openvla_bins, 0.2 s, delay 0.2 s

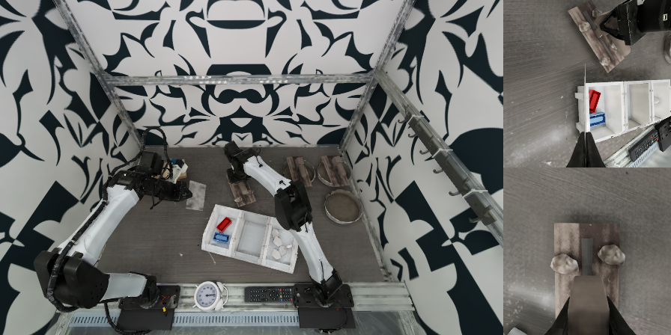R -59 51 987, -12 31 94, 94 -28 21, 28. L -230 100 791, 49 27 83, 87 -8 -49, 2. Camera 897, 0 -63 -78

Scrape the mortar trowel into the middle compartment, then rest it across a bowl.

137 142 96 129 107 99 0 129 127 128 128 128 128 0
